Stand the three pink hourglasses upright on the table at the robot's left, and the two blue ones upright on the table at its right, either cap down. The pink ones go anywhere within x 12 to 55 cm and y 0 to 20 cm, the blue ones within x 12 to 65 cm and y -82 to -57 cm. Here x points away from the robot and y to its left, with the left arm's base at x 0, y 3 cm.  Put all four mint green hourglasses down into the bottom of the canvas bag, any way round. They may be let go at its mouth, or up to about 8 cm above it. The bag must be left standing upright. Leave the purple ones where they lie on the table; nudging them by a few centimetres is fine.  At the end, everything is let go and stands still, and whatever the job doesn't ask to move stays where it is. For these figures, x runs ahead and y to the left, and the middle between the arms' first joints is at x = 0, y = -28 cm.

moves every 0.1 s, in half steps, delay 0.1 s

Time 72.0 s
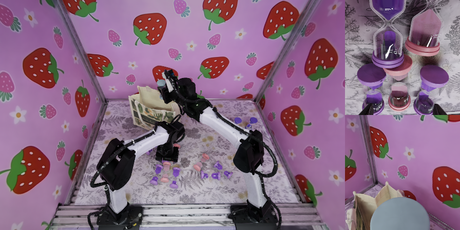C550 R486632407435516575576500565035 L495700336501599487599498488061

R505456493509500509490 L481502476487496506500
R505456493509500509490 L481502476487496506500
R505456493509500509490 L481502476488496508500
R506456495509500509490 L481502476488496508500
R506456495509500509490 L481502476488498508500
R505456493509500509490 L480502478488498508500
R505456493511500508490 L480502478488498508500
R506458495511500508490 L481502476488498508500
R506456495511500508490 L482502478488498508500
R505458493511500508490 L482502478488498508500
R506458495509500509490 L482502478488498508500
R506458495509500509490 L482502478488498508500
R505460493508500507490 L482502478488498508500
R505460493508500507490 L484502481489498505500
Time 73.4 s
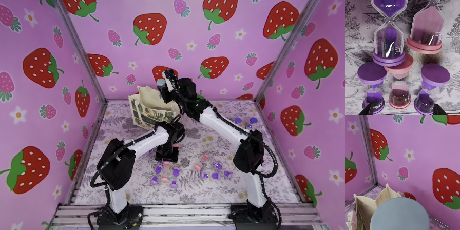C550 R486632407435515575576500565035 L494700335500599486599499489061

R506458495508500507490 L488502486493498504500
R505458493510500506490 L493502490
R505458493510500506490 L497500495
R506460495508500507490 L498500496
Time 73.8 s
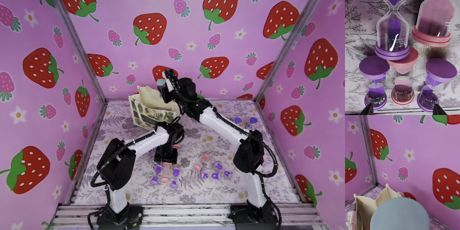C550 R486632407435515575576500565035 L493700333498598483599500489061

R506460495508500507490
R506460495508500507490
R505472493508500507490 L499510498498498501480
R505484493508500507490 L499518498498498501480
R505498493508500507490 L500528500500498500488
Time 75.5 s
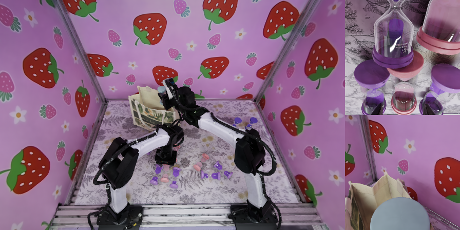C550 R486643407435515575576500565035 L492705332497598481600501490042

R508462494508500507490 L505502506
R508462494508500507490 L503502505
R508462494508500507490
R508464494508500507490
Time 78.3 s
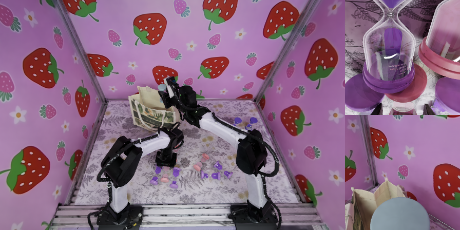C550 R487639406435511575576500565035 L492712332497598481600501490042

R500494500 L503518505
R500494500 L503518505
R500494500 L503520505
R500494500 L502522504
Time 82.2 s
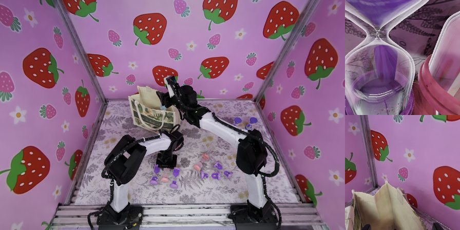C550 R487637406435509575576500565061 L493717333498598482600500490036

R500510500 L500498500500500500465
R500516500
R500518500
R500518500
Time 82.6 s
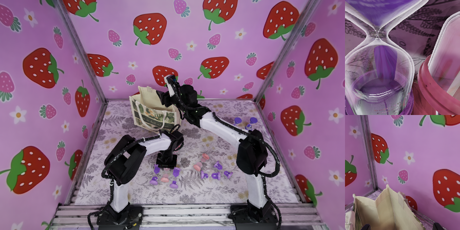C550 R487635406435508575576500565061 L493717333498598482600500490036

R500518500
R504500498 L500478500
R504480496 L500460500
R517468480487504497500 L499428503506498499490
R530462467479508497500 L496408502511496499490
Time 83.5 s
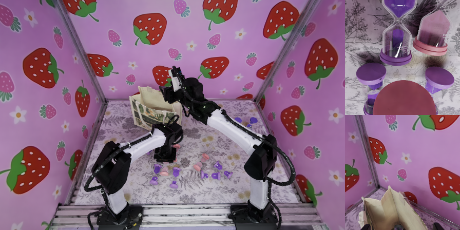C550 R493624399439516578579510560061 L492698336501600495600499492036

R559614448426530490500 L392446589553484512490
R565620446424530491500 L383460598554488514490
R567620438427532492500 L383474605557492512490
R569622432428532494500 L384478613560496513490
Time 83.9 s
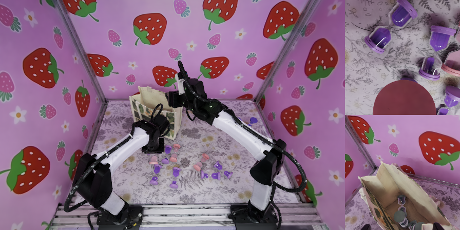C550 R501632391449540576586526544061 L475688347497598519600502504036

R570628430427532492500 L385482620563498511490
R569634428427530492500 L387480628564500513490
R571636427426530490500 L390480633568500511490
R572636424426530490500 L390474637570500510490
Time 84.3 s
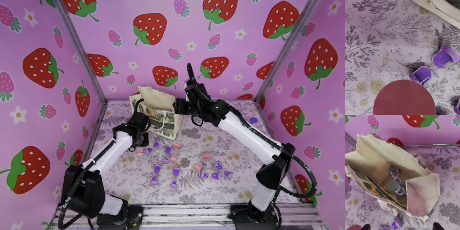C550 R510642381459561568590536523061 L455688360491591540599505511036

R570632421425530493500 L391470637572500511490
R574630421425530493500 L395462639576502509490
R575628422425530493500 L401460638577504511490
R574624419426530494500 L404462639577504511490
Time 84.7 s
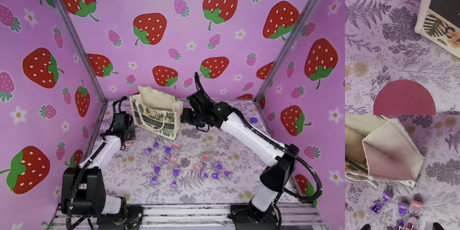C550 R519656371467579551592539498061 L436688375485577562598505518036

R570620416426528494500 L408466638578504513490
R569618414426528494500 L408464633578502513490
R565612416426528494500 L417458624580502514490
R565608414424528495500 L425452613583500515490
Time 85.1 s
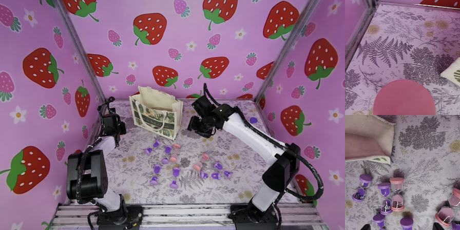C550 R529670363473592530590534474061 L419691391480559578597503523036

R560604414424528495500 L448450588580500516490
R558604415424528495500 L466450566575500516490
R549600420421528494500 L483454542563502514490
R544598422419528494500 L490462529555502511490
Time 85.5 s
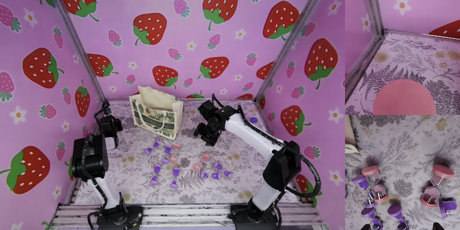C550 R537681355474596508585526454061 L411694402476537590597501525036

R531590433422526492500 L495468516542502508490
R527582437425524493500 L496476511533502508490
R521576443440516492500 L498474505527500505490
R516572452452512493500 L498472505522500505490
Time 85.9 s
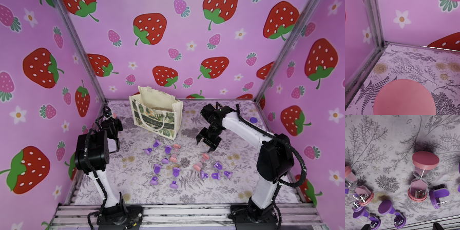C550 R540690351474595486578513439061 L410695405476526593597500525036

R514564455463506494500 L498474501520500504490
R514562460468504494500 L498480501517500503490
R514552464472504494500 L498482501515500504490
R515544468474504493500 L498484501514500502490
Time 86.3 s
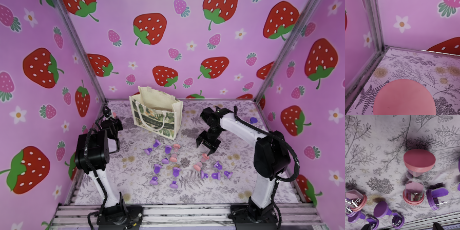C550 R540695350473594480577508436061 L410693405476523594597500525036

R515538468476504492500 L500484500514500502490
R516536465473504491500 L500484500514500502490
R516536465473504491500 L498484501514500502490
R518536464473502491500 L498484501514500502490
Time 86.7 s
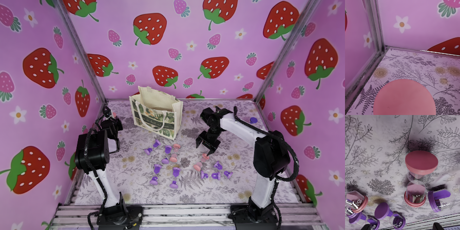C550 R540696350472594480576509436061 L410693405476523594597500525036

R516536465473502491500 L500484500514500502490
R516536465473502491500 L500484500514500502490
R516536465473502491500 L498484501514500502490
R516536465473502491500 L498484501514500502490
R516536465473504491500 L498484501514500502490
R516530465476502492500 L498484501514500502490
R517520467480502492500 L500484500514500502490
R515518468481502494500 L499484498514500502490
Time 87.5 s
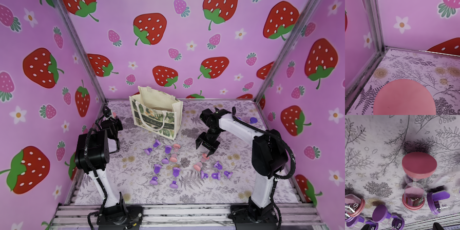C550 R540698349473594477576506436061 L410693405476523594597500525036

R516518470481502494500 L498482501513500503490
R516518470481502494500 L499478503513500503490
R514516471481502494500 L497478504513500503490
R514516471481502494500 L497480504513500503490
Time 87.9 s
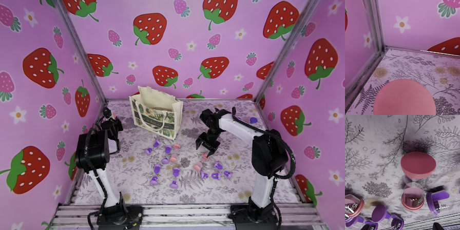C550 R540698349473593477576506435061 L410694405476522594597500525036

R514516471481502494500 L497480504513500503490
R514516471481502494500 L499480503513500503490
R514516471481502494500 L499480503512500501490
R513516473483502493500 L499480503510500502490
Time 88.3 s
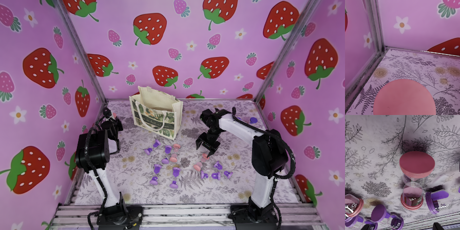C550 R541698348473593475576505435061 L410694405475522595597500525036

R510514479488502495500 L498480501510500502490
R505508488494500496500 L498480501510500502490
R504502494 L499480503510502502490
L499480503510500502490
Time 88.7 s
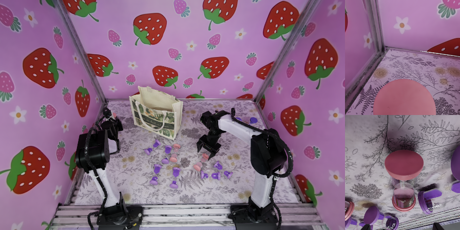C550 R542700346475592471576500435061 L410694405476522595597500525036

L499480503510500502490
R503518496497500499488 L499496503510500502490
R504536496497500499487 L499514503510500502490
R505554497497500499492 L498530501510500502490
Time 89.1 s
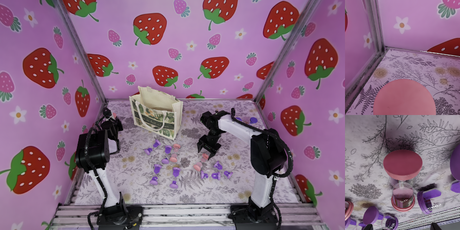C550 R543701345476592470576499435053 L410694405476522595597500525036

R501564506 L498536501510500502490
R495562513505498502500 L498526501513500503490
R493556517509498504500 L497514504517500503490
R493548517509498504500 L498502505518500505490
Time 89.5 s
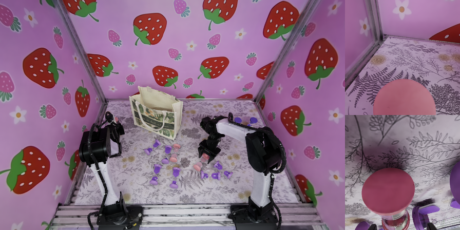C550 R544710343477591466575495434049 L410704405476524594597500525036

R493544517509498504500 L499506503515500504490
R493536517506498504500 L500510500510500502490
R494530514506498504500 L500512500
R495518512506498504500 L499514498
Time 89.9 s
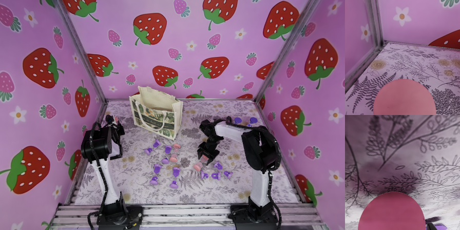C550 R544716344477592467575496434049 L410704405475517595597500525036

R496510509506498504500 L499514498
R496502509 L499514498
R496494509 L499514498
R497494508 L499514498
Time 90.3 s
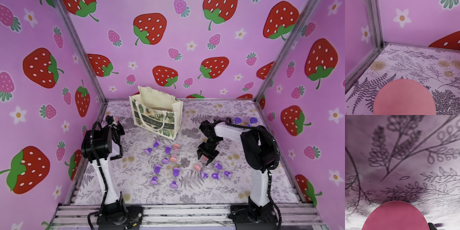C550 R544717344476592468575497434049 L410704405475516596597500525036

R497494508 L501514497
R497494508 L501514497
R497494508 L501514497
R495494507 L501514497
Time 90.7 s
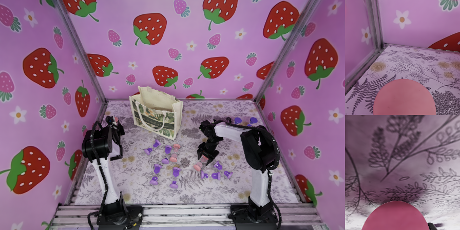C550 R544717345476592468575497434049 L410704405475514596597500525036

R496494506 L501514497
R495494507 L501514497
R496494506 L501514497
R496494506 L501514497
R495494507 L501514497
R496494506 L501512497
R496494506 L501512497
R495494507 L501512497
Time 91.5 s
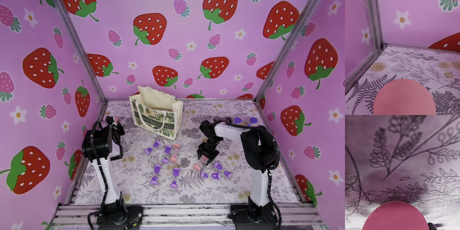C550 R544717345476592468576497435049 L410704405475514596597500525036

R496494506 L501512497
R495494507 L499512498
R496494506 L499512498
R496494506 L499510498
R496494506 L501510497
R495494507 L501510497
R496494506 L502508499
R496496506 L499508498
R496494506 L499510498
R496494506 L502508499
R496494506 L502508499
R496494506 L502510499
R496494506503500501460 L499496498496500500527
R496496506503500501460 L501484497496500500527
R496496506503500501465 L501484497496500500524
R497498508504500500465 L500454504509500504500
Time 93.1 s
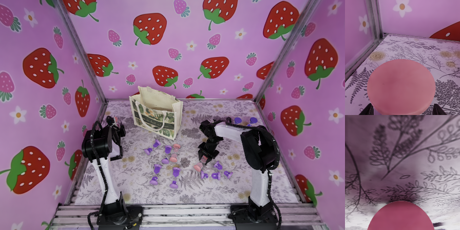C550 R544717344476592468576497435035 L410710404476523594597499525061

R497478508503500501465 L499412507519500506500
R497458508 L499382507524500508500
R496428506508496503490 L507352479526500507500
R499406503513492503490 L513332454529500508500
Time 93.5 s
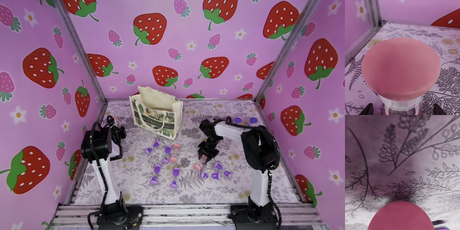C550 R543715346476592469576498435035 L410711402476530593597499525061

R486402498527480505490 L515328419517494503500
R472410498540468505490 L514332402506488499500
R449428496549460505490 L504344386496482496500
R430438499554456505490 L497364377488480490500
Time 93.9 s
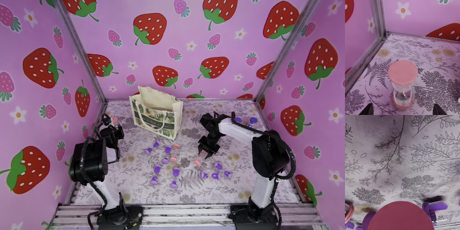C550 R540702346474594479581510442035 L413691389475529592596499526061

R412450508557458507490 L493398365479478488500
R400454519561460510490 L491426355471476486500
R388454527564460513490 L491434352465476484500
R377450532568462515490 L491424355468478485500
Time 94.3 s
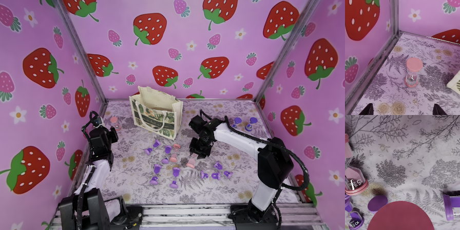C550 R527696343474596494592523467035 L413674368469540586593496535061

R368448539572462518490 L491414355471478486500
R363446543572464520490 L494416349471478486500
R357448549573464522490 L500420348468480485500
R352454553572466520490 L504420346468482485500
